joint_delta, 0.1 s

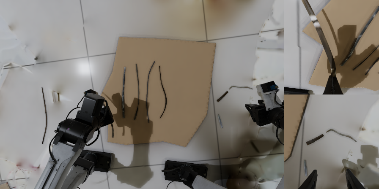R joints -34 114 97 -66 -12 -58, 358 -429 122, 22 11 -97, 41 -91 -1, 49. L joints -14 86 59 -61 7 -41, 244 151 93, 0 -13 -99, 46 -88 11, 2. Camera 397 -13 746, -8 4 -100, 11 -99 -5

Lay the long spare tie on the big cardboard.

L437559542530516457498
